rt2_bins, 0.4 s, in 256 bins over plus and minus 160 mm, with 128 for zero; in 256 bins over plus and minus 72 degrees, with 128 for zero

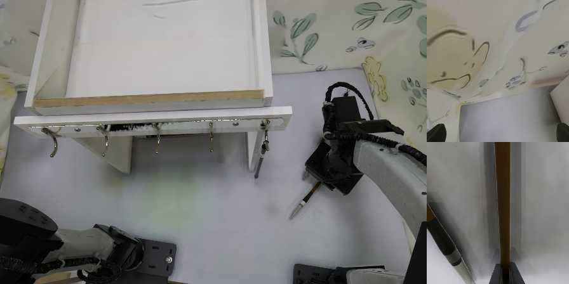R 228 -183 19, -5 -1 -100, -56 -83 3, 7. L 269 508 315, 84 2 -55, 1 -100 -3, 94. Camera 53 -1 721, 31 11 -94, 15 -99 -7

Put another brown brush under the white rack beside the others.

0 135 130 136 129 125 128 253 128 128 128 128 128 128 0
